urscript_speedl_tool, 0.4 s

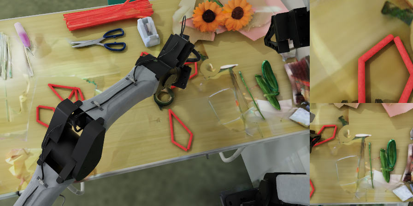R 286 394 358, -9 88 46, 98 -1 22, 92. L 93 687 461, 29 79 54, 92 -7 -39, 28. Camera 703, 3 89 46, 100 -3 0

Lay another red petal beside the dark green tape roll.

speedl(in_tool([0.000, 0.000, 0.000, 0.00, 0.00, 0.00]), a=5) # right
rq_move(0) # right
speedl(in_tool([0.067, 0.005, -0.080, -0.04, 0.16, -0.02]), a=5) # left
rq_move(179) # left
